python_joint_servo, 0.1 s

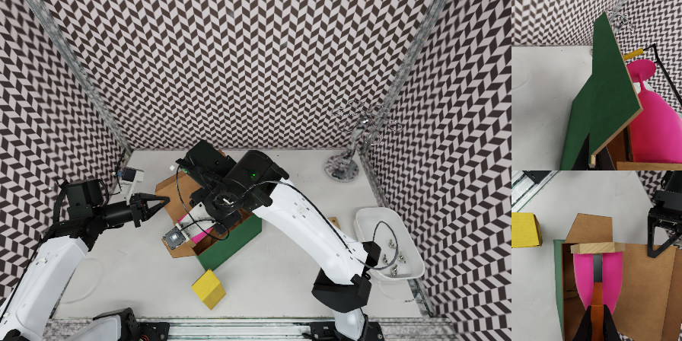R joints 59 113 143 -89 -6 -77, 210 72 317, 15 48 -86, 64 61 46, 9. L joints 11 66 50 -24 65 6, 299 209 250, 48 -84 -27, -66 -54 51, 4. Camera -42 -53 797, 64 0 -77, 0 -100 -1
right.servo_j([1.026, 1.980, 2.497, -1.561, -0.103, -1.336])
right.gripper.move(0.009)
left.servo_j([0.190, 1.147, 0.871, -0.420, 1.142, 0.110])
left.gripper.move(0.004)

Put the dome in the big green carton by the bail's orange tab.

right.servo_j([1.020, 2.022, 2.506, -1.584, -0.111, -1.320])
right.gripper.move(0.000)
left.gripper.move(0.000)
